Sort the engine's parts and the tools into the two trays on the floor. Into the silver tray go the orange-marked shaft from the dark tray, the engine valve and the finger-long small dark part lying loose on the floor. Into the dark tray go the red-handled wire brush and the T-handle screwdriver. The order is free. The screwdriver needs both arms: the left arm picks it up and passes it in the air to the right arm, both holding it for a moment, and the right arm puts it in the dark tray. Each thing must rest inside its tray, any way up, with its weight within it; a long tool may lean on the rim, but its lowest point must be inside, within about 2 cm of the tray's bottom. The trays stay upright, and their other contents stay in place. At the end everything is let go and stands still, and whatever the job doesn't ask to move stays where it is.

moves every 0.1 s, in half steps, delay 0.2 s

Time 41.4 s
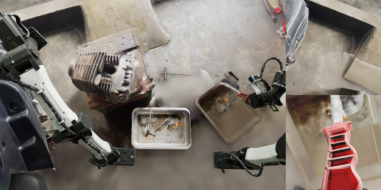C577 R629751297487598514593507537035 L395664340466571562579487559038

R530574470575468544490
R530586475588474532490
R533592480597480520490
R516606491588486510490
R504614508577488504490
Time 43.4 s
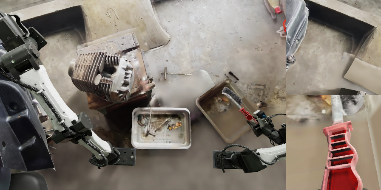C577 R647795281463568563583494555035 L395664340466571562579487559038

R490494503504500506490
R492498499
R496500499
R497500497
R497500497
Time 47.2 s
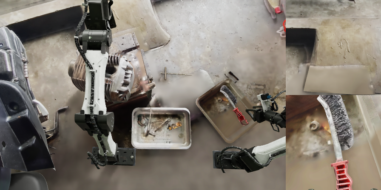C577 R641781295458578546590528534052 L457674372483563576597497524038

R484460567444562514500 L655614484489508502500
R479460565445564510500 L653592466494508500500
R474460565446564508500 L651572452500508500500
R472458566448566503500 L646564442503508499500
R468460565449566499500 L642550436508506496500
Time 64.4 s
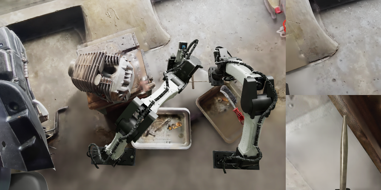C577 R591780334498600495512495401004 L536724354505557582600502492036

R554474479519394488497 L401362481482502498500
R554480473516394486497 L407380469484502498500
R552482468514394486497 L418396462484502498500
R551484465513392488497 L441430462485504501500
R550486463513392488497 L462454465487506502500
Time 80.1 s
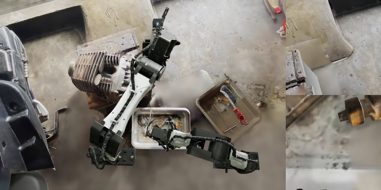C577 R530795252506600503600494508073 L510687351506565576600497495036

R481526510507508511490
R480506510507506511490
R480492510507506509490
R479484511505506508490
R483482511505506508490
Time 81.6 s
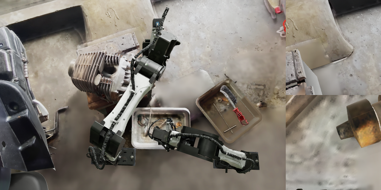C577 R529804253502600505600498503073 L510687351506565576600497495036

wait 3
R501512498
R501524498
R500530500
R503538499
R508538496497500497514
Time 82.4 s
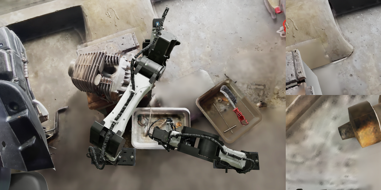C577 R529804253501600506600499503073 L510687351506565576600497495036

R508532496498500495514
R501506498499500497513
R497484501
R499444504
R497406508
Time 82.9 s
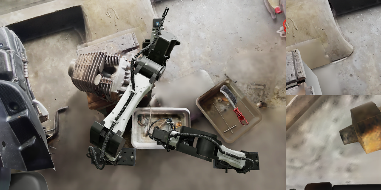C577 R529806253501600506600499503086 L510687351506565576600497495036

R509384539499494497496
R528388570496488492500
R565422609495480483492
R586446633492474480494
R586464644492464482491
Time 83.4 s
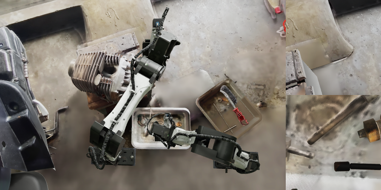C577 R525787261495600509600504504081 L510687351506565576600497495036

R584468645491458488493
R585476641492454493490
R591486637492454493493
R598498629490454492490
R605512623488454493493
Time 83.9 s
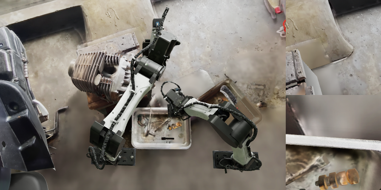C577 R542779293500600509599499514066 L510687351506565576600497495036

R617528610486454493491
R625536601484456492495
R631540590483458494493
R633540586484458496495
R640544576484460498493
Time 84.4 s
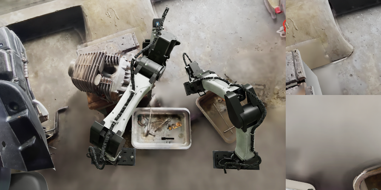C577 R564777322501599510595496531052 L510687351506565576600497495036

R646546568483462500495
R650552554485462501493
R651554542484462503495
R652558525484462503493
R653562519483464505495
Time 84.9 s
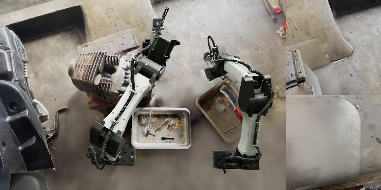C577 R594781342502600510589494544041 L510687351506565576600497495036

R639560503485466505494
R622558493485468507500
R583550481485474507500
R552546480487478508500
R519540477488482509500
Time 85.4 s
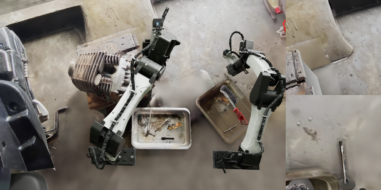C577 R626787349503600508583493555032 L510687351506565576600497495036

R499538478488486509500
R495536479490490509500
R494536481490494509500
R496536482490494509500
R496536482490496509500
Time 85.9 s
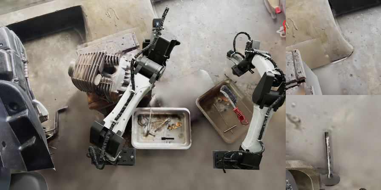C577 R631787349503600507579493561032 L510687351506565576600497495036

R494532481491496507500
R493520485493498508500
R495506496498500506500
R499498504
R501496504
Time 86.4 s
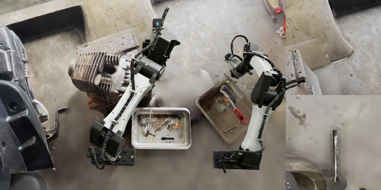C577 R630792346501600502577498563032 L510687351506565576600497495036

hold
hold
hold
hold
R493508508
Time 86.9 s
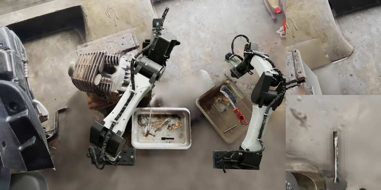C577 R630792346499600503578499563032 L510687351506565576600497495036

R486518514498500499500
R474536525497498497500
R464552523492498497500
R459558515492498497500
R460556505491500497500
R475548493493502495500
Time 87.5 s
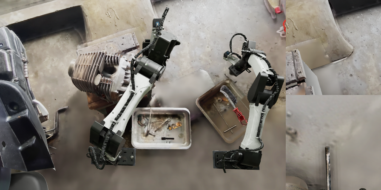C577 R629797351500600504577498564032 L510687351506565576600497495036

R491540495496504494500
R499534496498504495500
R502534501500504494500
R502524501500504494500
R502516501500504494500
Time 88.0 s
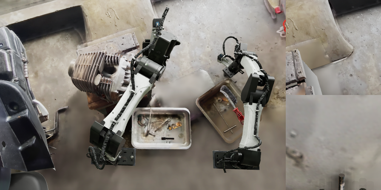C577 R625806351499600500576501565032 L510687351506565576600497495036

R502514501500504494500
R502514501500504494500
R503512499500504494500
R503512499500504494500
R503510499
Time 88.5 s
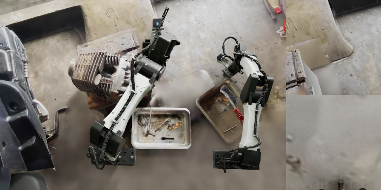C577 R625807351499600500576501565032 L510687351506565576600497495036

R500508500
R501506498
R501504498
hold
hold
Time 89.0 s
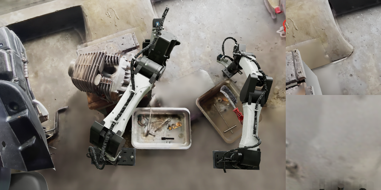C577 R625808351500600500577500563032 L510687351506565576600497495036

hold
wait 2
R499504496499498502495
R500508494499498502495
R501510492499498502493
R501510492497500501495
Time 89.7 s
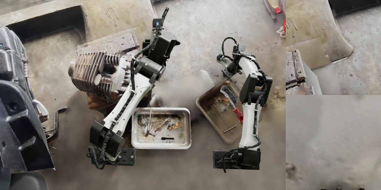C577 R625808351501600501577499563028 L510687351506565576600497495036

R501510492
R501510492
R501510492
R501510492
R501510492
R501510492
R501510492
R501510492
R501510492497500501478
R501510492497500501478
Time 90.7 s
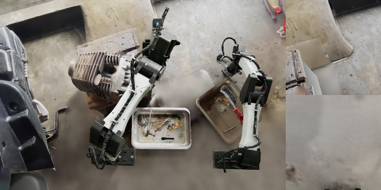C577 R625809351502600501577498563023 L510687351506565576600497495036

R501510492497500501490
R501510492497498501491
R501510492497498501491
R501508492
R499508491
R499508491
R501508492
R501508492
R501508492
R499508491
R499508491
R505502498499500502491
R511496504500502500491
R516488510502502501491
R518480515503504499491
R521470518
R524458521504504499491
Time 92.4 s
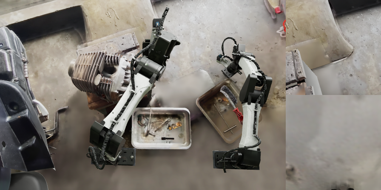C577 R625809351502600500577499563010 L510687351506565576600497495036

R524450521504504499491
R521444518
R517448519
R511452517
R510452520507500498491
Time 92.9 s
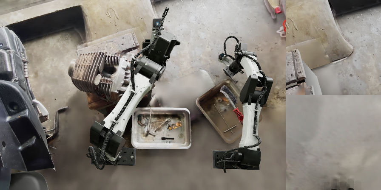C577 R627807352502600500578499562010 L510687351506565576600497495036

R511454523507500498491
R511454523507500498491
R511454523507502498491
R511454523507502498491
R510458525509500499491
R509462522509500499491
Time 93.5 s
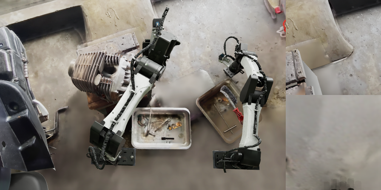C577 R628807351501600499578500562010 L510687351506565576600497495036

R505464521507500498491
R502470518507500498491
R500484511
R499498504
R497508497
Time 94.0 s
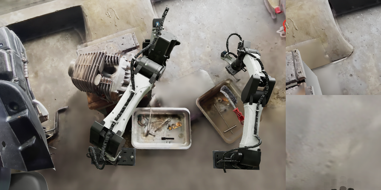C577 R629802354502600502579497561010 L510687351506565576600497495036

R498512495
R498512495
R498512495
R498512495
R498512493
R500512494
R499508497
R501502504
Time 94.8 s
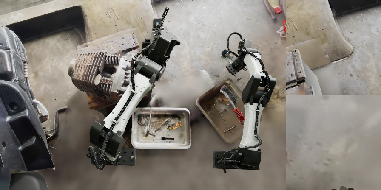C577 R629801354502600502579497561010 L510687351506565576600497495036

R501502504
R501502503
hold
hold
hold
hold
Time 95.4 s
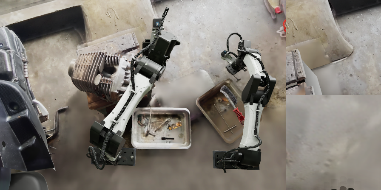C577 R629801354502600503579497561010 L510687351506565576600497495036

hold
R500482500
R499464502
R491428501
R480392501497498501491
R438366495499492502491
R393360489500486500491
R348382468497480501491
R324410458499478502491
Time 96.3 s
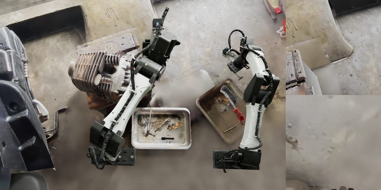C577 R627790354502600503578497563010 L510687351506565576600497495036

R328442434499478502491
R342458426501482503491
R359462419506484502491
R363462419509484503491
R368466408509482503491
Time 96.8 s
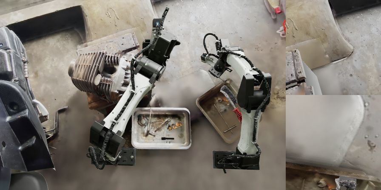C577 R594777340503600498564500577010 L510687351506565576600497495036

R369470404511482504491
R374480395511480506491
R379486388509480505491
R382492385509478505491
R383498381506478506491
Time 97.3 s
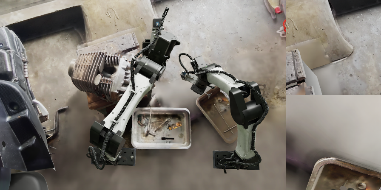C577 R569774316504600499549500587010 L510687351506565576600497495036

R383504381506476506491
R383508381504476506491
R381516381504476508491
R383522377504476508491
R394540375502478507491
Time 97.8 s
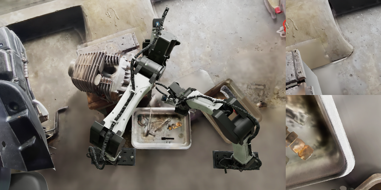C577 R546776289504600501528498596011 L510687351506565576600497495036

R407562369499478504490
R439594391496486499490
R466620411495492496490
R487618453
R494608481497506503490
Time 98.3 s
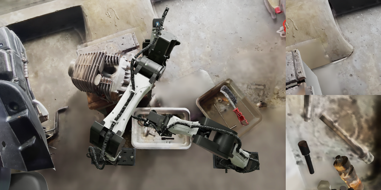C577 R526785265501600504506496600011 L510687351506565576600497495036

R491580495498506506490
R491562497498504506490
R488538498499504504490
R488524498
R491516497
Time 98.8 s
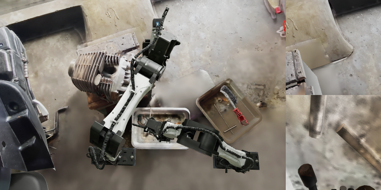C577 R527801261502600503505497600011 L510687351506565576600497495036

R497514497
R500516494
R502514494
R502510494
R501504498
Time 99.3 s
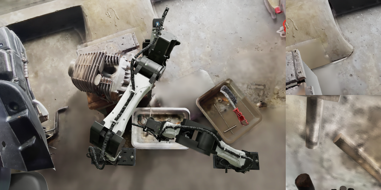C577 R526803261501600504507496600011 L510687351506565576600497495036

hold
hold
hold
hold
hold
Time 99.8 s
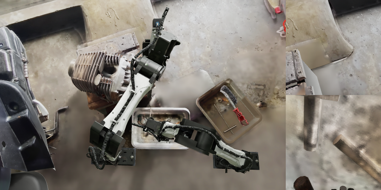C577 R526804261501600503507496600011 L510687351506565576600497495036

R501510496
R501522498
R501528498
R498526499
R496516501
R493508502
R496504501499500502514
R498504499499500502514
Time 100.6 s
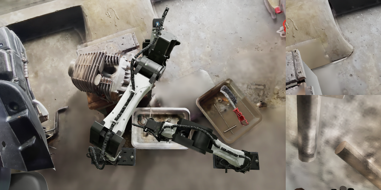C577 R526808261502600503507497600011 L510687351506565576600497495036

R500504500499500502512
R503504499
R503504499
R503504497
R503490497
R501474496
R501442498
R498408499
R497364501500500500514
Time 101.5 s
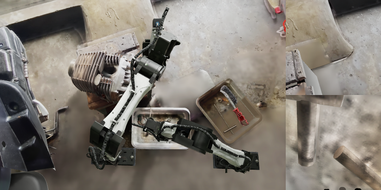C577 R525808261501600503507497600024 L510687351506565576600497495036

R492332504502500501514
R499338502502500501524
R518358496499500496517
R533400491497500490514
R539428486496500488506
